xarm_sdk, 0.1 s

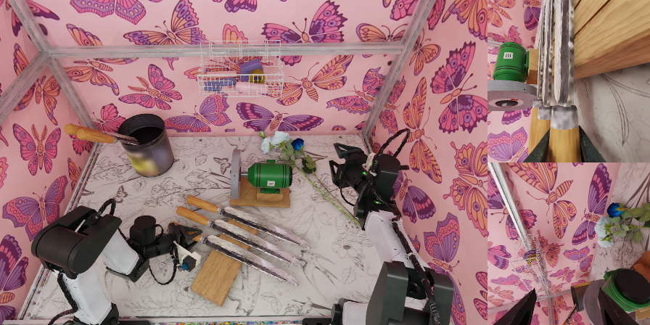R 415 -320 257, 93 29 -22, -24 1 -97, 62. L 273 95 37, 43 -82 -38, -41 20 -89, 25. Camera -119 -51 882, 63 0 -77, -1 -100 -1
right.set_servo_cartesian([414.9, -319.6, 257.3, -102.8, 4.8, -73.5])
right.set_gripper_position(570)
left.set_servo_cartesian([273.1, 95.4, 37.1, -113.2, -14.6, -146.2])
left.set_gripper_position(230)

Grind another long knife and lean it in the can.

right.set_servo_cartesian([414.7, -319.7, 257.1, -102.9, 4.8, -73.5])
left.set_servo_cartesian([270.7, 95.8, 44.5, -112.7, -17.0, -146.2])
left.set_gripper_position(0)
